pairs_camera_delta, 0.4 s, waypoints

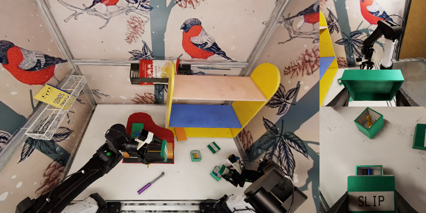R 379 376 747, -58 25 78, 68 -38 63, 64. L 11 178 529, 98 15 -9, -17 72 -67, 63. Camera 875, 2 -67 -75

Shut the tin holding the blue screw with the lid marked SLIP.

R: position x=-11 y=+5 z=+22 rotation rx=+1.4 ry=-1.1 rz=+2.0 grip=-41 | L: position x=+0 y=+0 z=+0 grip=-40
